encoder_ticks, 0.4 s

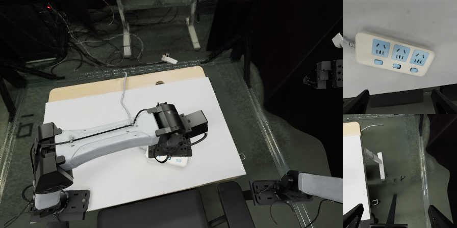R joints -14 76 98 -84 -6 -12, 272 -446 314, 47 0 -88, -1 -100 0, 95. L joints -71 124 111 -78 1 -71, 137 2 109, 0 0 -100, -1 -100 1, 89. Camera -27 5 708, 46 -2 -89, -4 -100 0
1894,2918,3164,1091,1979,1916,95,1241,3455,3315,1165,2055,1245,89

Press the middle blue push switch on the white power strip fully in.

1894,2918,3164,1091,1979,1916,95,1242,3439,3306,1158,2055,1245,94
